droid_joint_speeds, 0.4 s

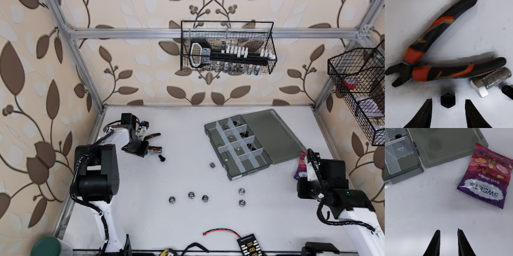R joints -2 49 38 -44 1 0, 236 -316 125, 57 -3 -82, -5 -100 0, 20. L joints 2 114 78 -37 5 19, 436 308 33, 31 -9 -95, -30 -95 -1, 41. Camera -121 64 881, 63 2 -78, 1 -100 -1

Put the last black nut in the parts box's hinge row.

[0.00, 0.00, 0.01, -0.01, 0.00, -0.01, 0.79, 0.00, 0.03, -0.02, 0.05, 0.00, -0.01, 0.57]
